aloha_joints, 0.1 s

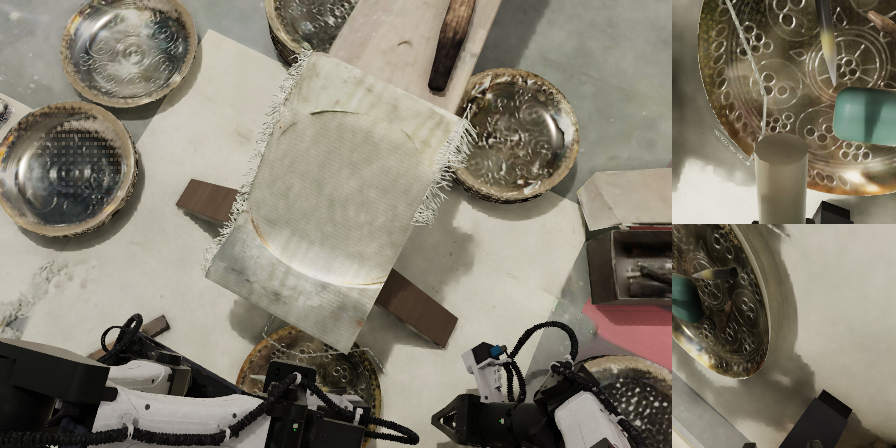R joints -22 108 41 -56 -20 -44, 141 -193 135, -34 51 -79, 17 -79 -59, 22. L joints -74 80 34 -46 -11 -1, 81 37 165, 17 9 -98, -94 -28 -19, 16. Camera 155 2 1039, 20 10 -98, 47 -88 0
[-1.289, 1.394, 0.588, -0.796, -0.194, -0.013, 0.17, -0.383, 1.885, 0.718, -0.971, -0.356, -0.771, 0.23]

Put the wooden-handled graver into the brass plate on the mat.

[-1.319, 1.569, 0.559, -0.574, -0.241, -0.158, 0.00, -0.383, 1.885, 0.718, -0.971, -0.356, -0.771, 0.24]
